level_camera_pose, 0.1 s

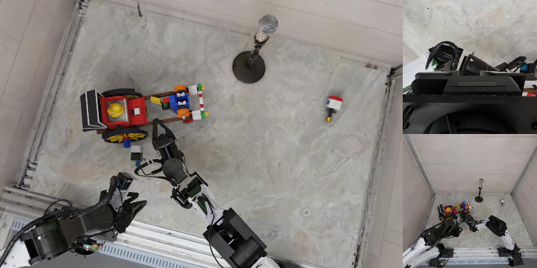R -137 1015 171, -40 11 91, 7 99 -9, 10. L -169 909 -60, 64 72 29, -71 41 57, 30. Camera 1139, 0 99 13, 100 0 0
R466754293460511591507599491010 L458727235564572529429541557030

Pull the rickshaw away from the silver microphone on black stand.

R453747291443500582501600500000
